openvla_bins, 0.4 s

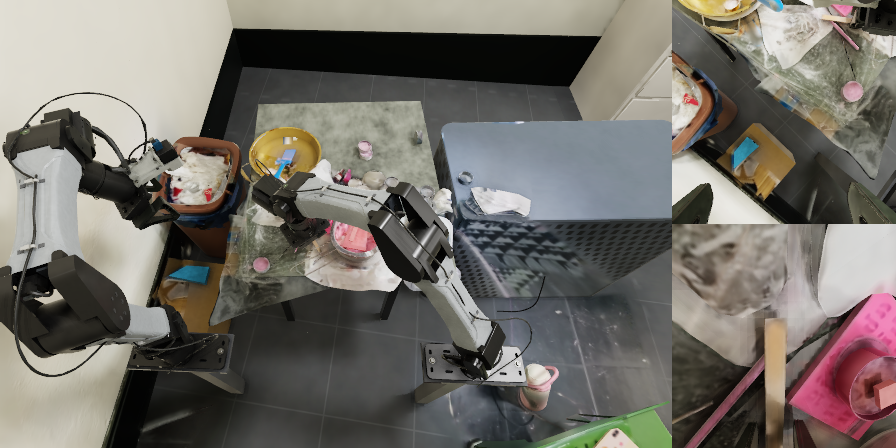R -62 30 921, 10 29 95, 83 -55 8, 22. L -340 -45 737, 40 21 89, 59 68 -43, 84. Camera 821, 0 -52 -86

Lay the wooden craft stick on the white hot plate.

128 125 125 129 126 129 0 128 128 128 128 128 128 233
